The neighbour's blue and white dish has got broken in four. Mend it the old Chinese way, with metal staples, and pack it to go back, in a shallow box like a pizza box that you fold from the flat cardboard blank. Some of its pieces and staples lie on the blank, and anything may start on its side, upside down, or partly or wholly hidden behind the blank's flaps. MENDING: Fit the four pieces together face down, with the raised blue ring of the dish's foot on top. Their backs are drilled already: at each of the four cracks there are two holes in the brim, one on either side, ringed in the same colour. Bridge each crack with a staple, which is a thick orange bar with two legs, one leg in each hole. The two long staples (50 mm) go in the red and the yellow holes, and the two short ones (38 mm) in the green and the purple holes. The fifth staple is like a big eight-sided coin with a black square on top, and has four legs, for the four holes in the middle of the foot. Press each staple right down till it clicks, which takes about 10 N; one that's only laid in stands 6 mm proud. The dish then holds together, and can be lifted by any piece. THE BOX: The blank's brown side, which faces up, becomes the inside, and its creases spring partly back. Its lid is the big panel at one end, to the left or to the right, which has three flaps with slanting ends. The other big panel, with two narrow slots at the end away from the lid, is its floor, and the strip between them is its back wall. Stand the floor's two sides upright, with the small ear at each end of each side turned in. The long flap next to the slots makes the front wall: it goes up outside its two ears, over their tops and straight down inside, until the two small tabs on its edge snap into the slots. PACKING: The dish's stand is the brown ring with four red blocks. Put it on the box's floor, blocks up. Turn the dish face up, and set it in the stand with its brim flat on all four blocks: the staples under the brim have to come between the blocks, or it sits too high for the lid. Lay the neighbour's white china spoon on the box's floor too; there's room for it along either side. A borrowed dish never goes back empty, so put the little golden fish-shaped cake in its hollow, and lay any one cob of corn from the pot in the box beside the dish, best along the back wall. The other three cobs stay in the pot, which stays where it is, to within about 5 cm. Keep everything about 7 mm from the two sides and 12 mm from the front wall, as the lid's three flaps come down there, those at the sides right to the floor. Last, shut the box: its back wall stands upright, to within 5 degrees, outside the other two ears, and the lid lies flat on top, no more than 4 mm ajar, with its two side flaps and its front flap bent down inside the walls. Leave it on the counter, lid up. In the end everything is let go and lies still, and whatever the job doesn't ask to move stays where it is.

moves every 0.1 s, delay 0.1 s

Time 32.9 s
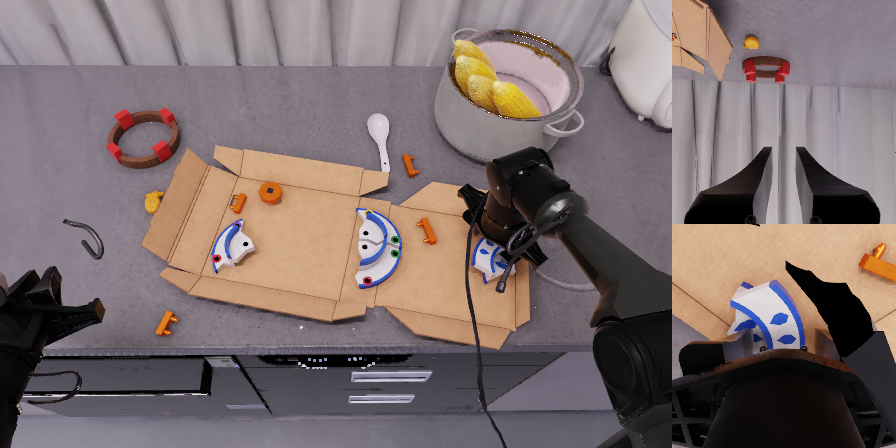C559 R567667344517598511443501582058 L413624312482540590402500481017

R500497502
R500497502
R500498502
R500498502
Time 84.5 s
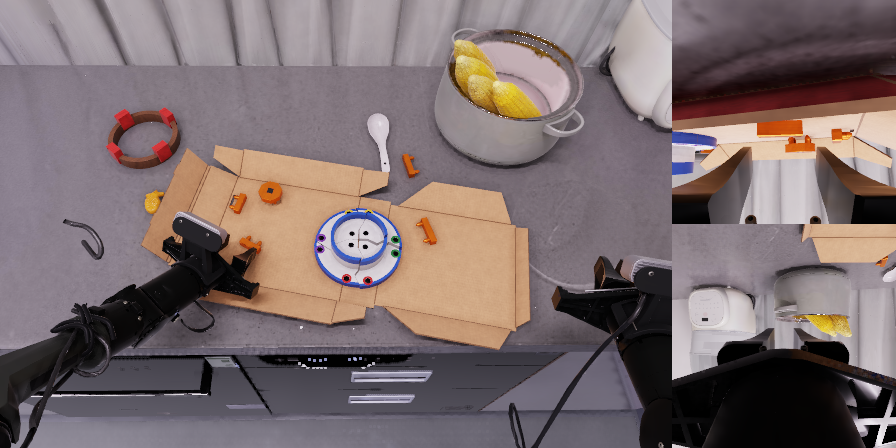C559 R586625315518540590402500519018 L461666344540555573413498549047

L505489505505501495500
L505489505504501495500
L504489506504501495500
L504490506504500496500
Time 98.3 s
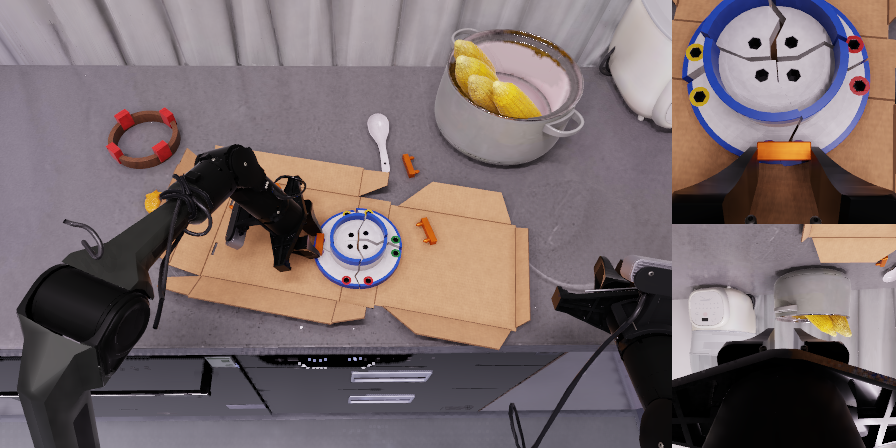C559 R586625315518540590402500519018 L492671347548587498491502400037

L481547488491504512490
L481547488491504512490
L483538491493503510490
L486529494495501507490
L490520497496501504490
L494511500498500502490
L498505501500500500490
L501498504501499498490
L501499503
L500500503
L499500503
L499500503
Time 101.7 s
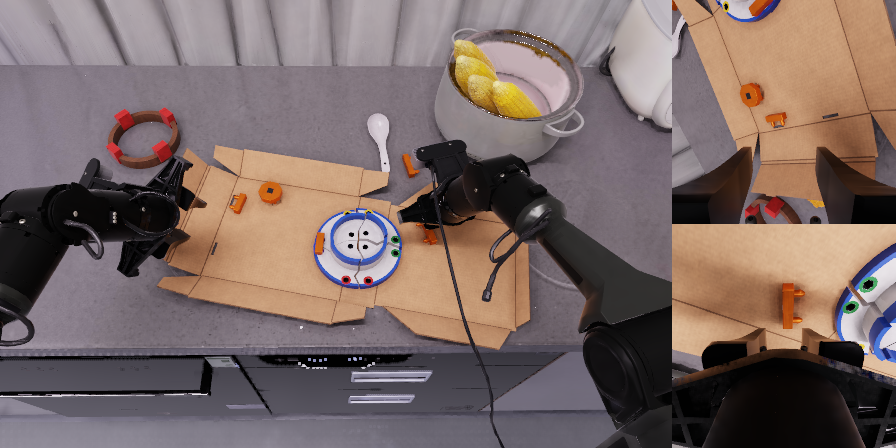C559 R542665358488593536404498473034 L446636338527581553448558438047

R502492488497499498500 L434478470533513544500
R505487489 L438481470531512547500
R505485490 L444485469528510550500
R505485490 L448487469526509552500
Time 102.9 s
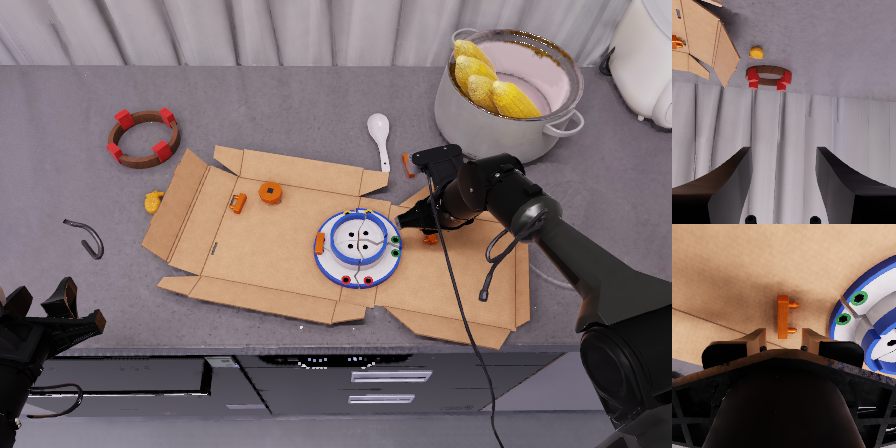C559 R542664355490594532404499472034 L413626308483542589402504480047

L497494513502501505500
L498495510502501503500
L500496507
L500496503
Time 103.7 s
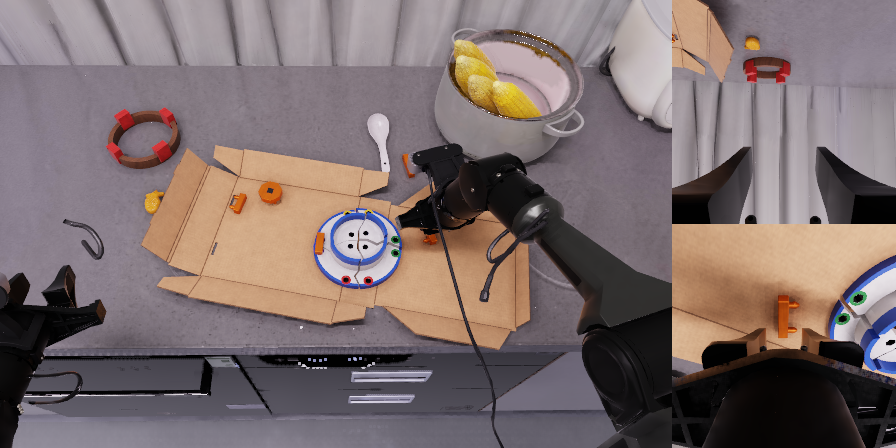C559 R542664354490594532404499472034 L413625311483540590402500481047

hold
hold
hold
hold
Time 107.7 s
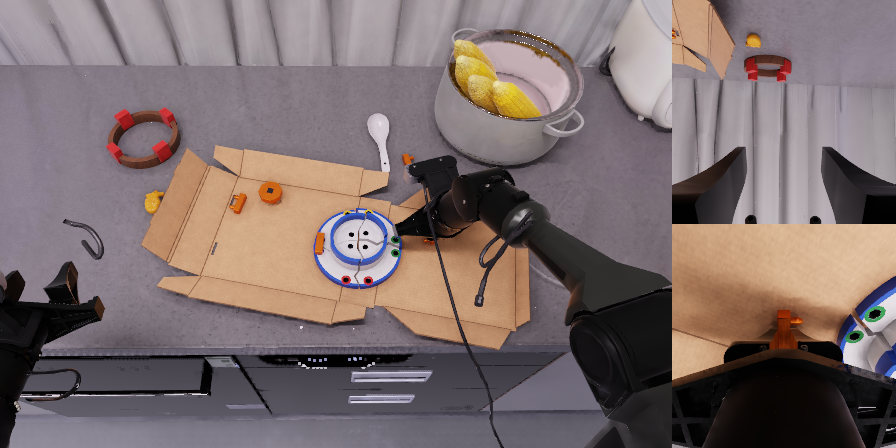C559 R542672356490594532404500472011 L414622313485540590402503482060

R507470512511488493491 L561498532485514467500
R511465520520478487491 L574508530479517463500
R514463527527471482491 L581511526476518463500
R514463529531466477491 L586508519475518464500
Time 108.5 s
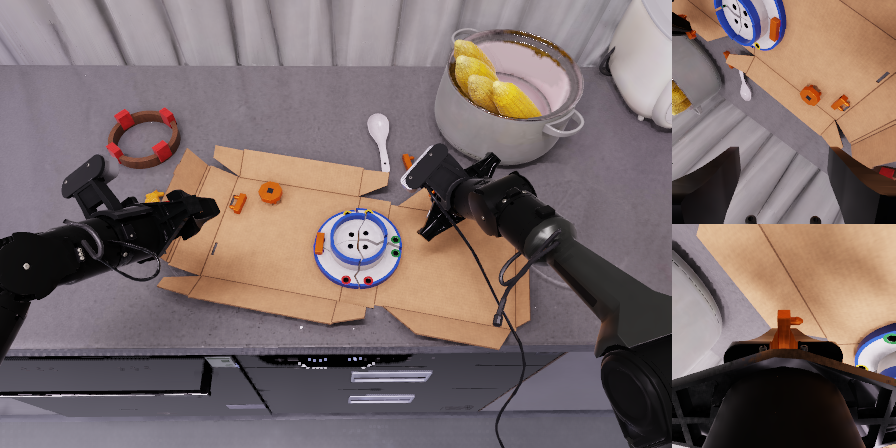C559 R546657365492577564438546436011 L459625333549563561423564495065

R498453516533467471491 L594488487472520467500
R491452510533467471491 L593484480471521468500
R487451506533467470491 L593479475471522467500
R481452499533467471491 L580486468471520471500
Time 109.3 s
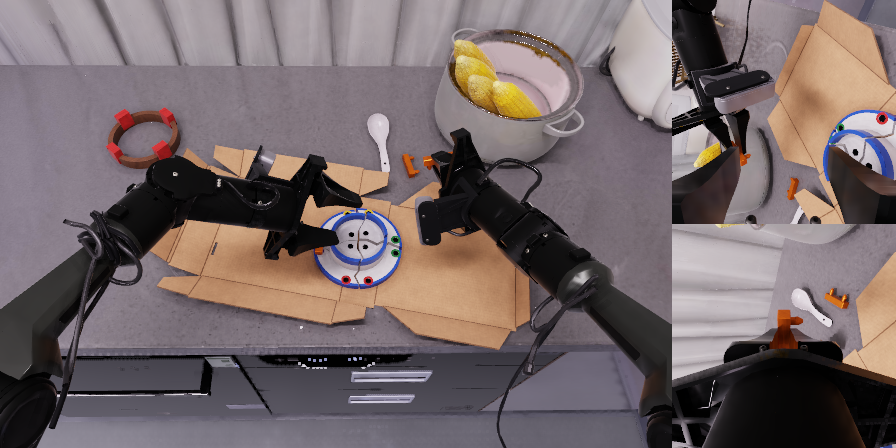C559 R539636365469538587529591471011 L505631334587548513458585468065

R462468467531465474491 L507472472497508491500
R460475459530465476491 L507472472497508491500
R460481453529464477491 L507473471497508492500
R461489445528463479491 L505476474498508493500
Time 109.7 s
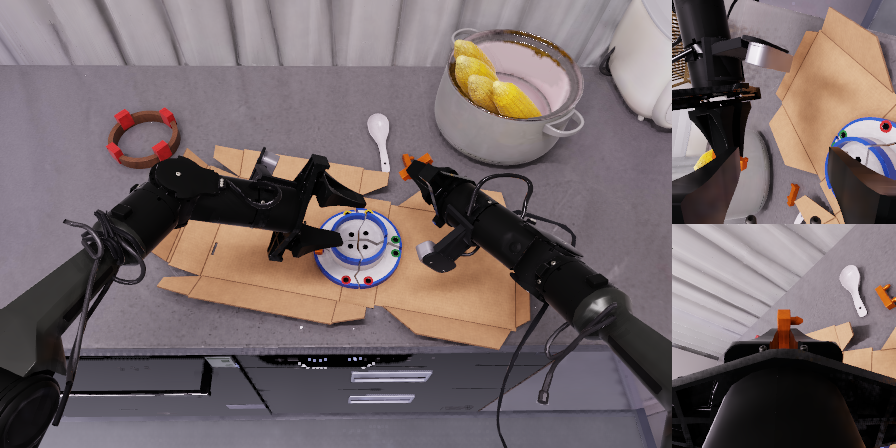C559 R527630353444525579559579517011 L506630333588545511460586467065

R463495441526463480491 L503482479498506495500
R470499445521467485491 L501491486498504497500
R477501452517473488491 L501497493498502499500
R488499473510484495491 L500501497
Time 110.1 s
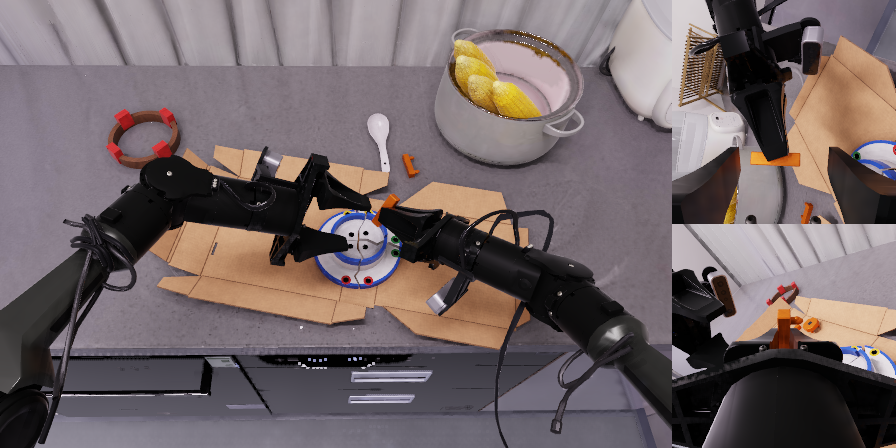C559 R515630331418523553556552564011 L507624328591540506463588469065

R495497490505493500491 L500503499
R499496502 L500503500
R501495506499502504491 L500502500
R502495506499503504491
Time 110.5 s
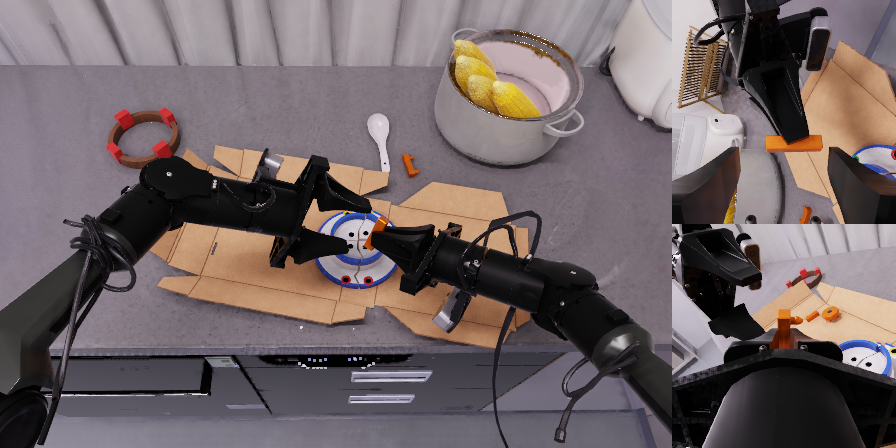C559 R514630327415523547552546571011 L507624327591541505463587468065

R502495507498503504491
R502496506499502503491
R501497505499502503491
R500498504
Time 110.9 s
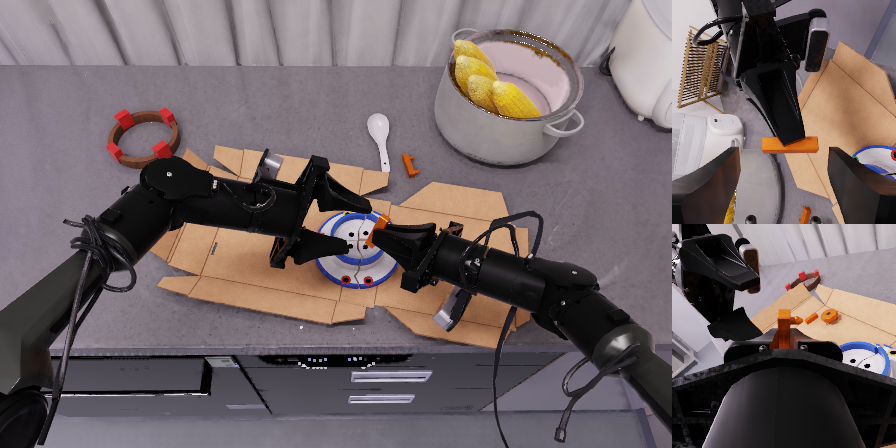C559 R514630328415522549553547570011 L507624327591541505463587468065

R500499502
hold
hold
hold
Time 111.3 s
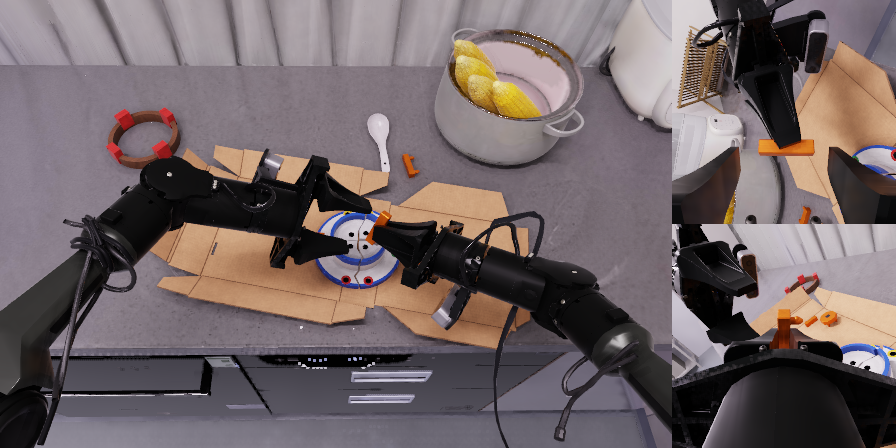C559 R514629329416521549553549569011 L508624327591541505463587468065

L503501501
L507501502501500500500
L512504502
L515506504
L514506506
L513504507
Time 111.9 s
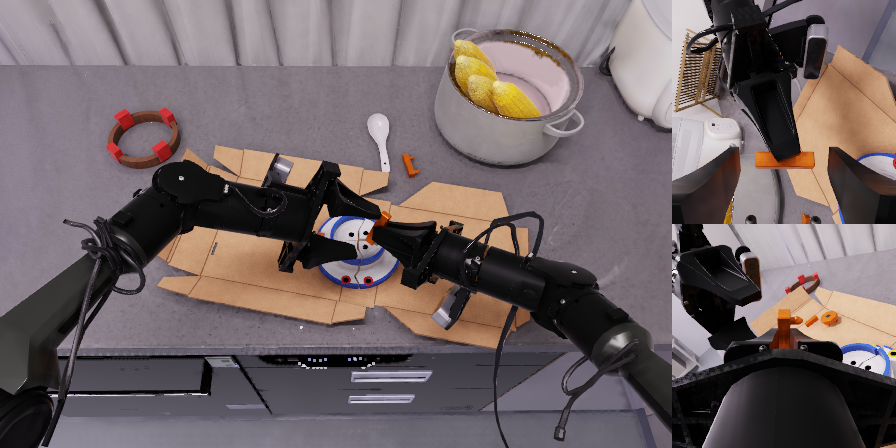C559 R514629329416521549553549569011 L511626326591541504462587468065

L511502507
L510502506
L509502506
L508502505
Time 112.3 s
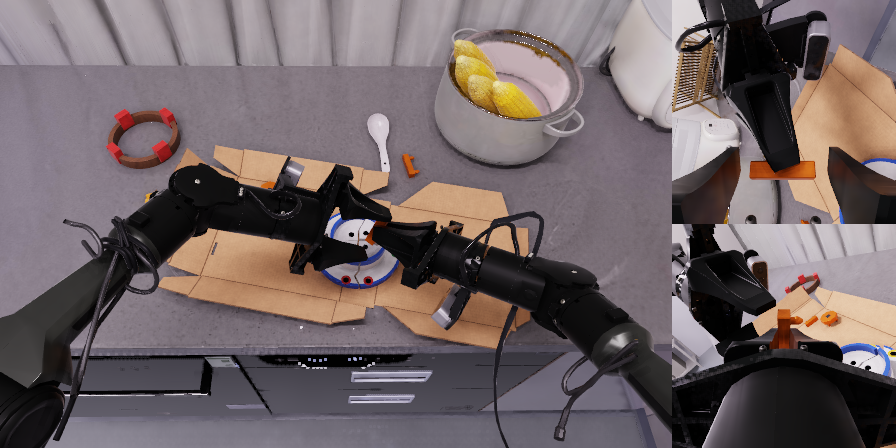C559 R514629329416521549553549569011 L514627326591541504462586467065

L507502505501500500500
L505501505
L503499505
L501499504
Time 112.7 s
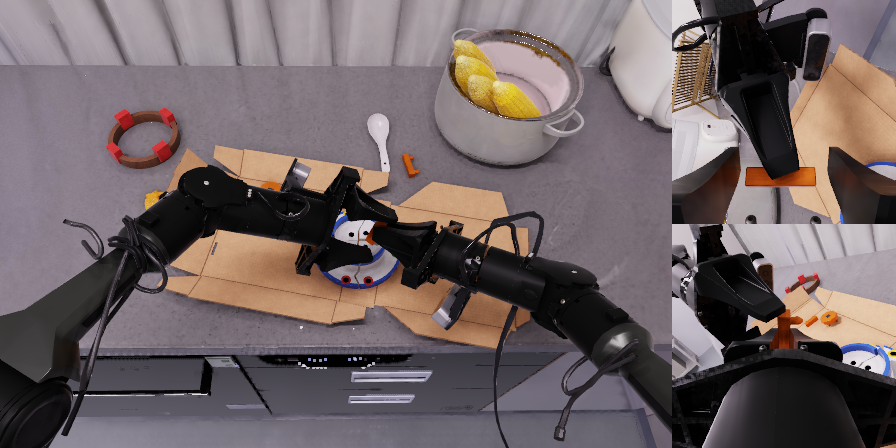C559 R514629329416521549553549569011 L516629327591542503462586467065

L501498504
L501498504
L501498504
L501498503
L500499502
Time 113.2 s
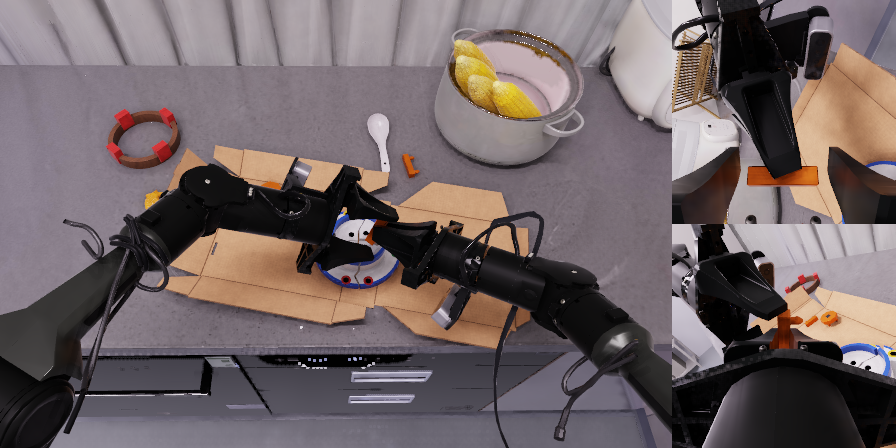C559 R514629329416521549553549569011 L516628327591541504462587468065

hold
hold
L500500501501499500460
L500500501500499500460
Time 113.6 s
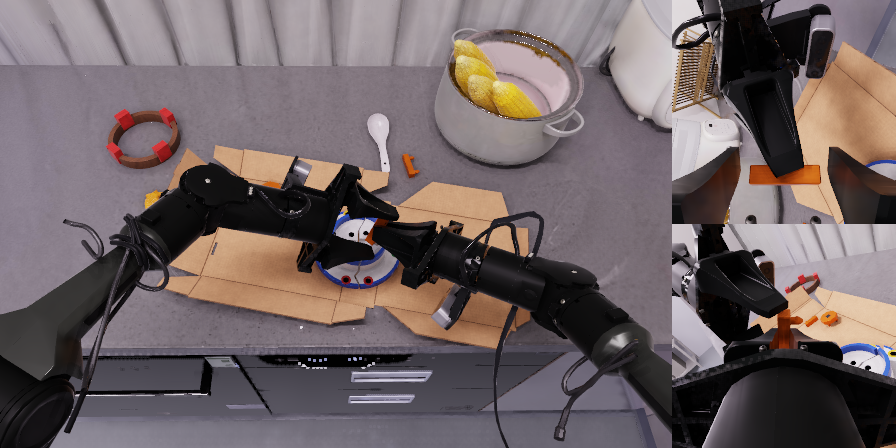C559 R514629329416521549553549569011 L516628328591541504462587468058

L500500500500500500460
L500500500500500500460
L500500500500500500460
L500500500500500500460
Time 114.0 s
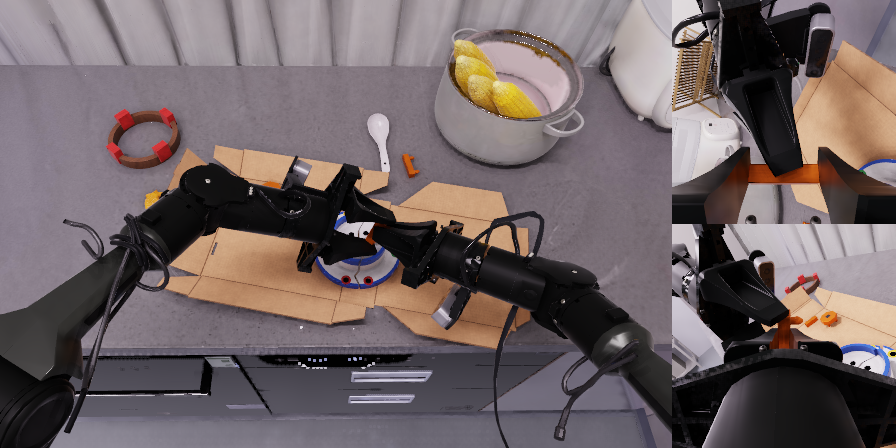C559 R514629329416521549553549569011 L516628328591541504462587468049

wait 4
R499500500500500500514
R499500500500500500510
R499500500500500500507
hold
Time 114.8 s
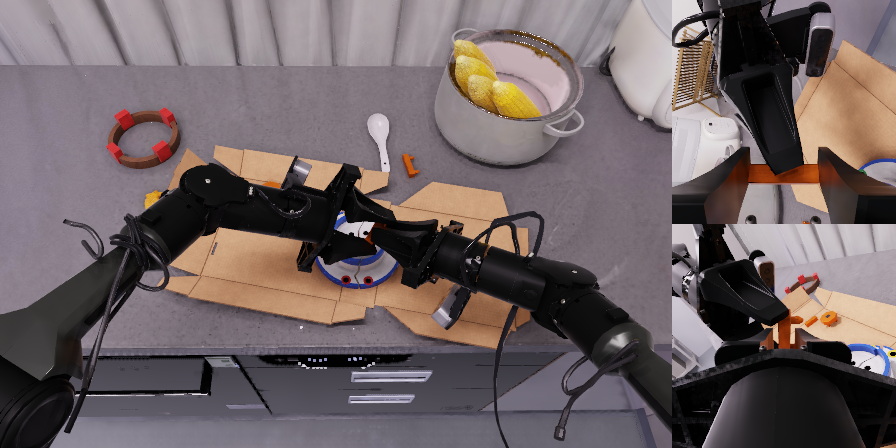C559 R514629329416521549553549569020 L516628328591541505462587468049

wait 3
R501500501
R509498496
R517496491
R526492489499503502500 L500500499
R531490489497505504500 L500499499501501500490
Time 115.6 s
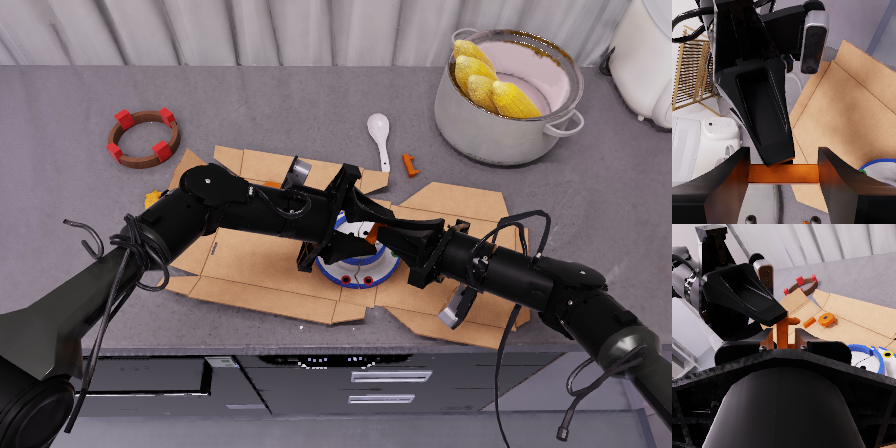C559 R517628328416520550553548569020 L516628328591541505462587468049

R537483504493516511500 L502506493512508505490
R541476519490526518500 L504512487523515511490
R548472527488533525500 L504519482533523517490
R555471531486537530500 L502524481538528520490
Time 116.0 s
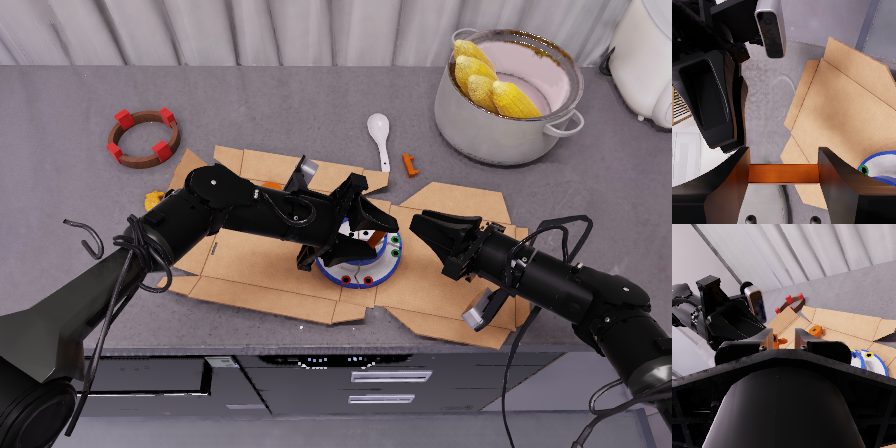C559 R529619331426512566558561554020 L517631325587549502451587490049

R561475526485537534500 L499527483540531521490
R564478521485535536500 L497528486541532522490
R565483513486533539500 L494526490541533522490
R565486507487532540500 L493525495541533521490
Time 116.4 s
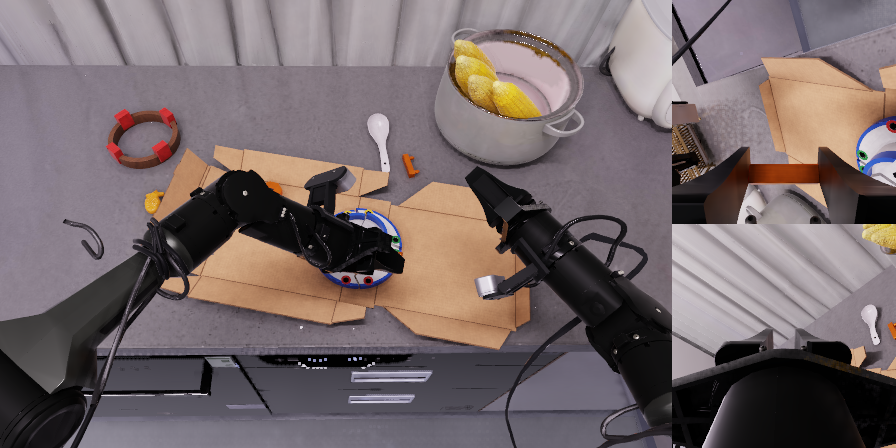C559 R546610339451502587549583525020 L518638319575566497440570538049

R563492500488530542500 L491523500541534521490
R562497495489529544500 L490522504541534521490
R557503489490526545500 L488520507540535522490
R554507485491525546500 L487519509539536523490
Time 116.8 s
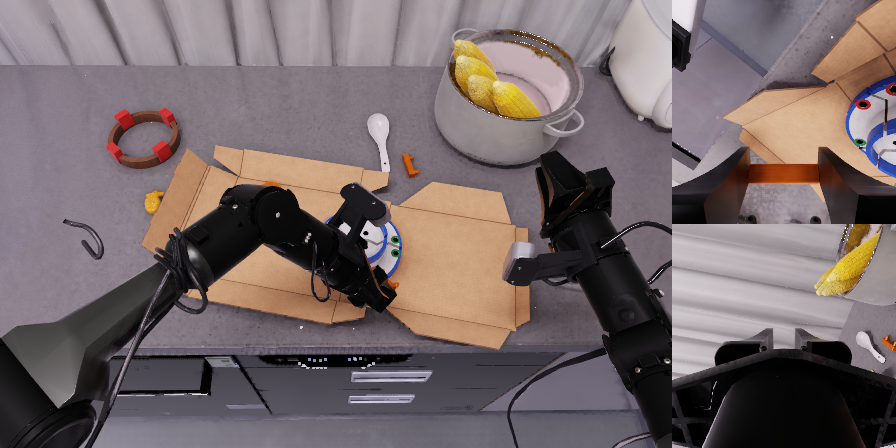C559 R566606339485499599510599502020 L515645315557582500453532582049

R547511481492523547500 L487517513538537524490
R542514478493521548500 L487516516537538525490
R533519475495519549500 L487513518536538525490
R528521474496518549500 L486510520535539526490
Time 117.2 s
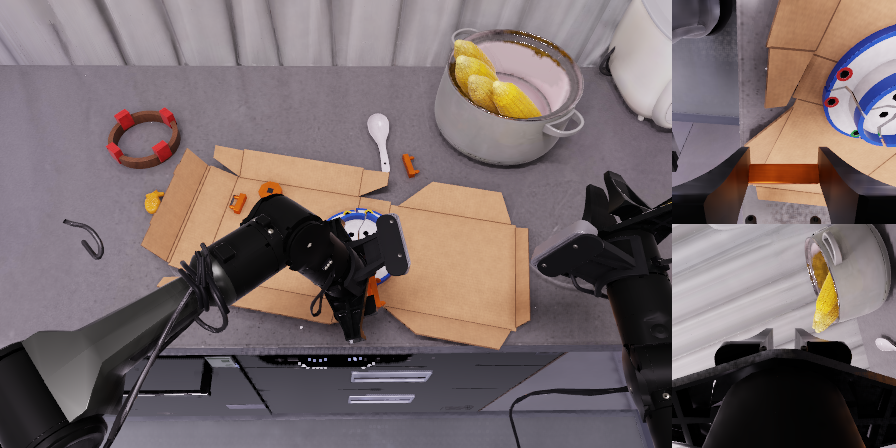C559 R582609333512510599457590496020 L512651315537592510492492599049

R519524473497517550500 L488506522535539527490
R513526473497517550500 L489503524535540528490
R504527473497515550500 L491499526534540529490
R498528474497514550500 L492496527533540530490
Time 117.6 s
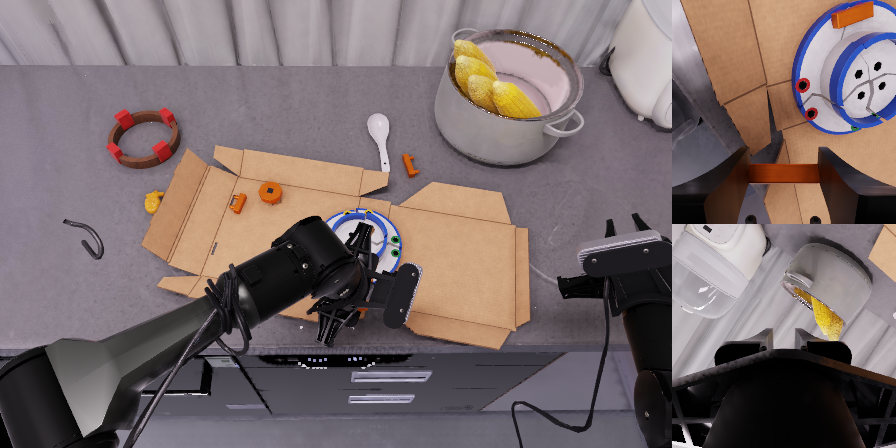C559 R588617323521526594414550506020 L508655318519595526541468585049

R493524478497512543500 L494493526532539530490
R491521483498509536500 L496490526532538531490
R496512491499506521500 L498488525530535529490
R502507497499504508500 L499487523528533529490
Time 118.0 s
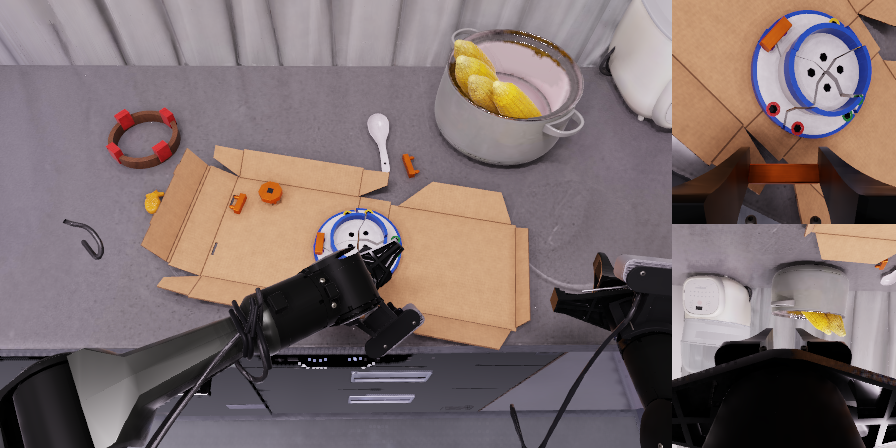C559 R585624315516539591401503516020 L508654321508589545581468549049

R506503501 L501486522525528526490
R507501503500502497500 L502485521524526524490
R508500503500502496500 L502485519521521521490
R508500503500502496500 L502485518520519519490
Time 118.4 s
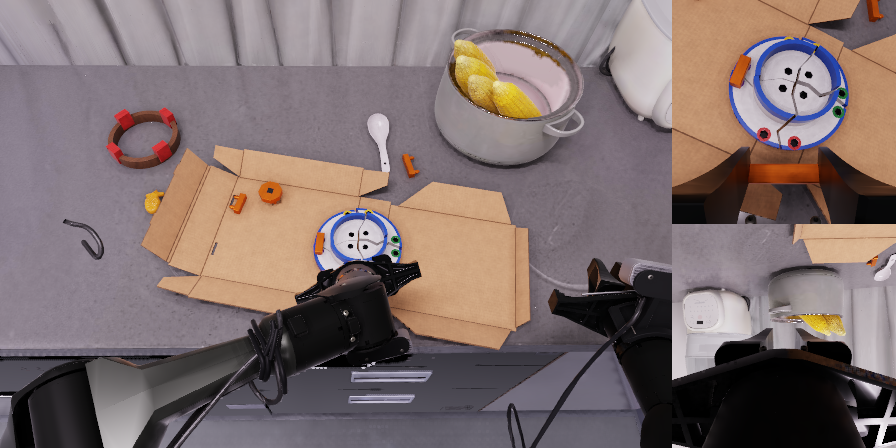C559 R584625314515541590402497517020 L509653324503580559598486514049

R507500503500502496500 L502485516517515515490
R505500503500501497500 L501485516516512512490
R503501502 L499487515514509509490
L499488514512506507490
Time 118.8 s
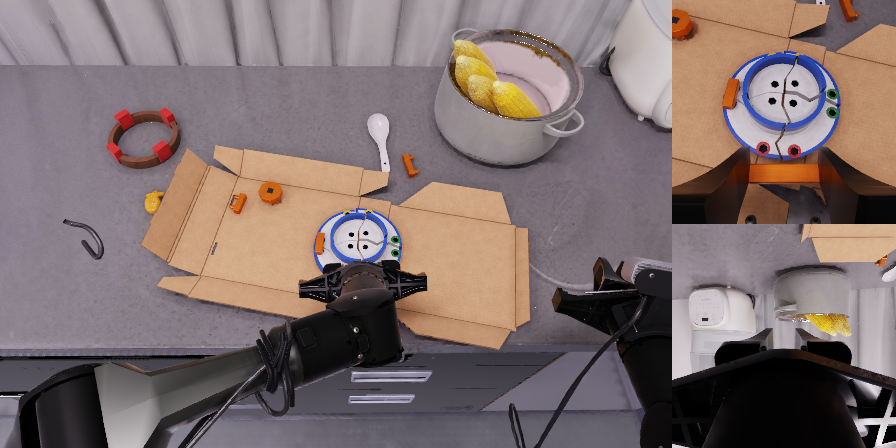C559 R585625314518540590402500519020 L509652325502577564600495503049

L499490514511505505490
L499490514510504504490
L498496516510504504490
L498502518510503504490
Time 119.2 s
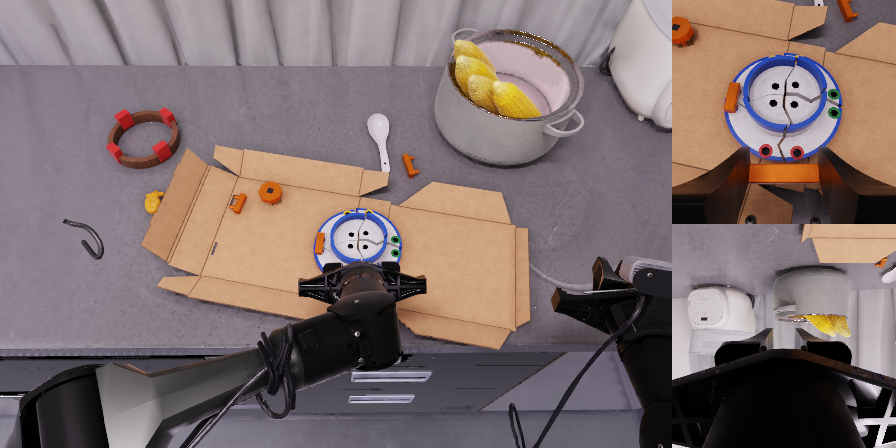C559 R585625314517540590402500519020 L509652325501576565600497501049

L499508519510503504490
L500511519510503503490
L500512519510503502490
L500511520509503502490
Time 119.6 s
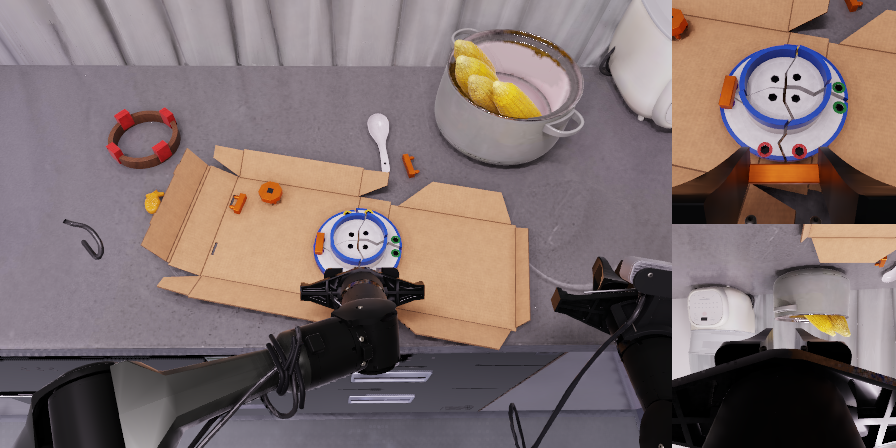C559 R585625315517540590402500519020 L509658326501576565600499500049

L499510521509503502490
L499510522509503503490
L499507521509504503490
L499504520509504503490
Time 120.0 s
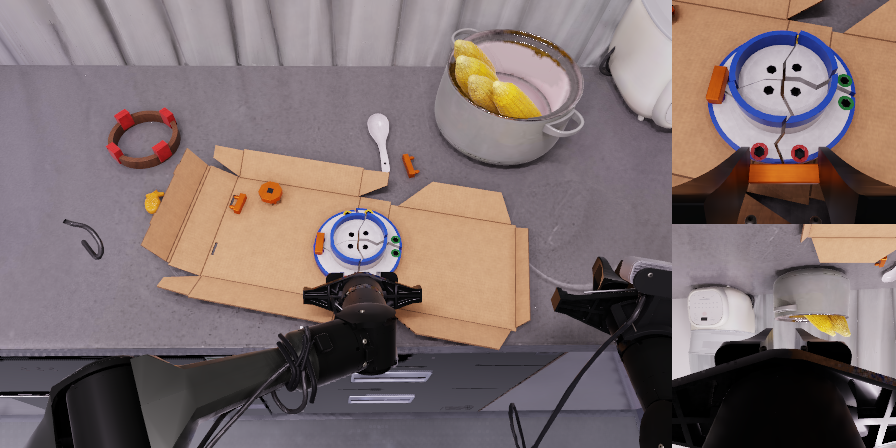C559 R585625315517540590402500519020 L510665327501575566600498500049

L498498518509504502490
L498493516509503502490
L498491514509503502490
L498490514509503503490
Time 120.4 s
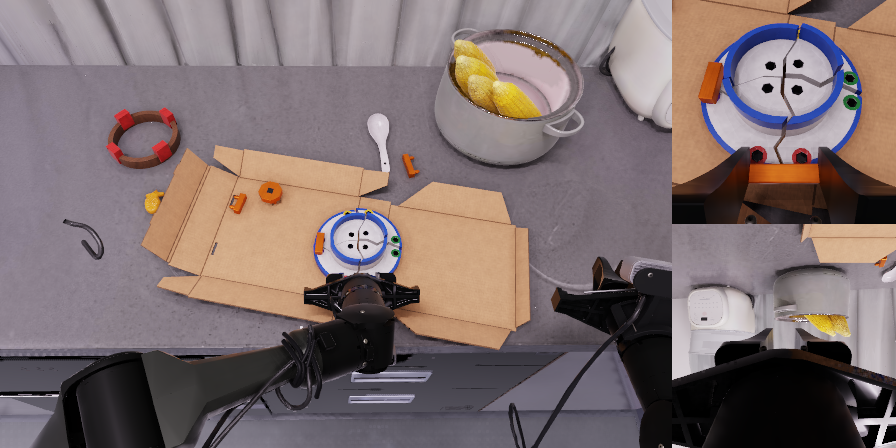C559 R585625314517540590402500519020 L510668329501575566600498500049

L498490514508504503490
L499490513508504503490
L499490512508504503490
L499491510506503502490
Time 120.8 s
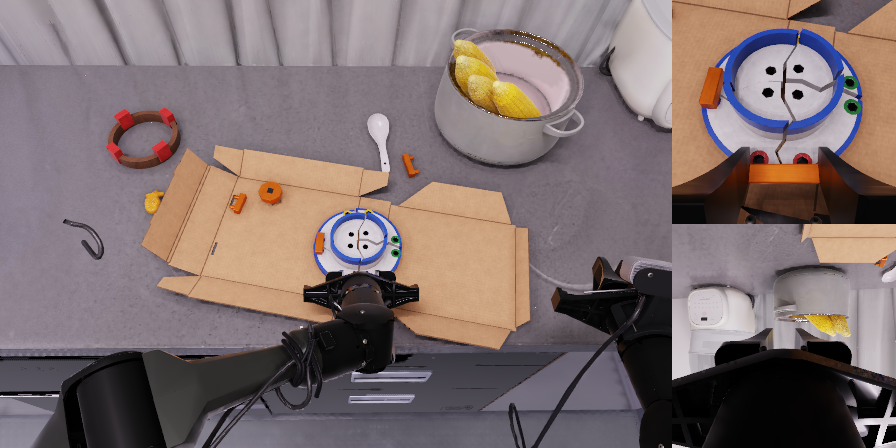C559 R585625314517540590402500519020 L510667330501574568600499499049

L499492508505502502490
L499494505503501501490
L500496503
L500497501
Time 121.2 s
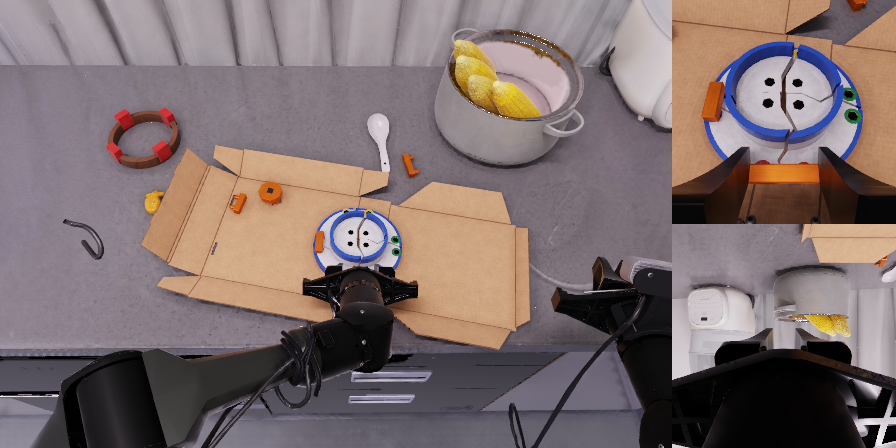C559 R585625314517540590402500519020 L509666332502571571600501497049

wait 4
L500499501500501500490
L501499502500503500490
L501499503501504500490
L502500503501505500490
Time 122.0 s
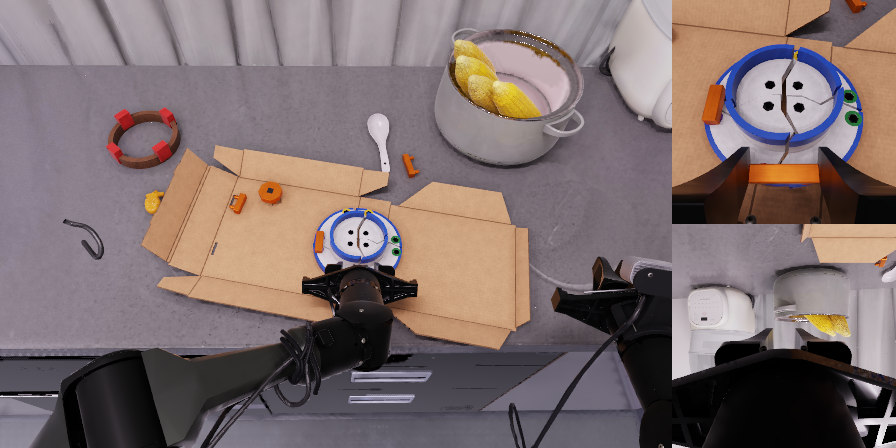C559 R585625314517540590402500519020 L509666333502570571600501496049

L501500501500504500490
hold
hold
hold
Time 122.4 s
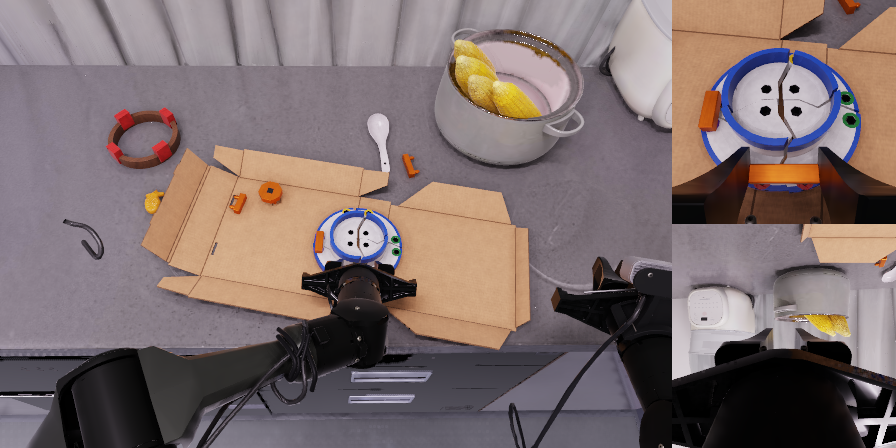C559 R585625314517540590402500519020 L510666334504570571600501493049

hold
hold
hold
hold
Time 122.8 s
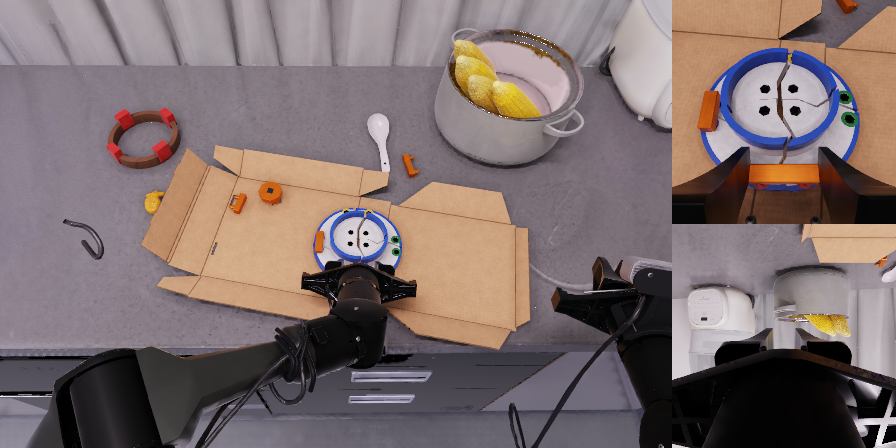C559 R585625314517540590402500519020 L510666333505570571600501492049

hold
hold
L500501499
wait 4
L500501500
L501503500
L501505500
L500506501
L500507501
L500507501
